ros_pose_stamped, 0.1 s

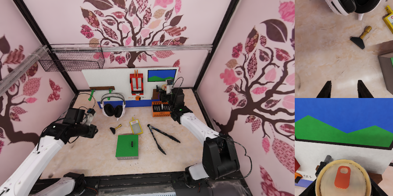R 476 -205 269, 96 18 -22, 18 -98 -1, 66. L 259 244 172, 45 -12 -88, -26 -97 0, 38. Camera -73 -51 817, 66 -4 -75, -5 -100 1
right_pose: {position: {x: 0.4762, y: -0.2052, z: 0.2687}, orientation: {x: -0.778, y: -0.068, z: -0.622, w: 0.058}}
right_gripper: {position: 0.0659}
left_pose: {position: {x: 0.2587, y: 0.2440, z: 0.1720}, orientation: {x: 0.962, y: -0.128, z: 0.240, w: 0.032}}
left_gripper: {position: 0.0378}

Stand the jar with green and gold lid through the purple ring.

right_pose: {position: {x: 0.4815, y: -0.2042, z: 0.2419}, orientation: {x: -0.786, y: -0.069, z: -0.612, w: 0.056}}
right_gripper: {position: 0.0517}
left_pose: {position: {x: 0.2588, y: 0.2440, z: 0.1720}, orientation: {x: 0.962, y: -0.128, z: 0.240, w: 0.032}}
left_gripper: {position: 0.0388}
